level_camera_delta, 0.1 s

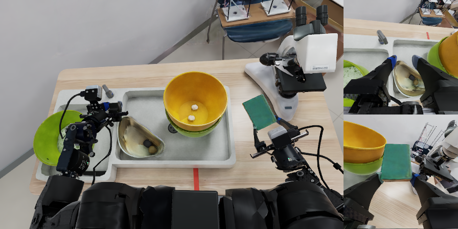R 226 660 278, -26 21 94, 90 -30 32, 55. L -260 660 364, 17 62 77, 98 -18 -8, 38. Camera 864, -8 90 43, 100 9 0

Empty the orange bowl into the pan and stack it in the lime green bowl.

R500500500500500500458 L519489509503505500501
